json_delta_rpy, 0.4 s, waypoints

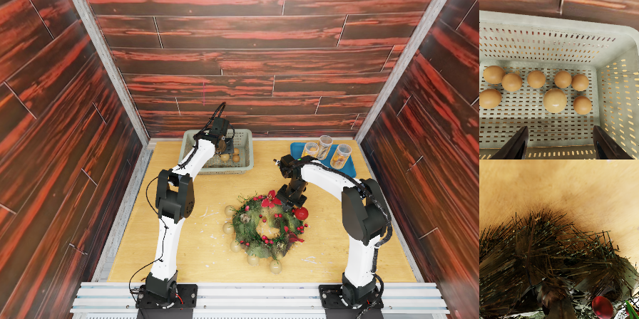R 296 -123 67, -18 17 -97, -61 -79 -2, 0. L 571 141 134, 61 -7 -79, 4 -99 11, 66. Camera -126 55 892, 64 1 -77, 0 -100 -1

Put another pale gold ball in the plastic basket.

{"right": {"position": {"x": 0.8, "y": -6.0, "z": -29.4}, "rotation": {"roll": -2.4, "pitch": 0.5, "yaw": 0.5}, "grip": 0.01}, "left": {"position": {"x": -88.0, "y": -11.8, "z": 23.2}, "rotation": {"roll": 5.1, "pitch": 5.5, "yaw": -30.7}}}
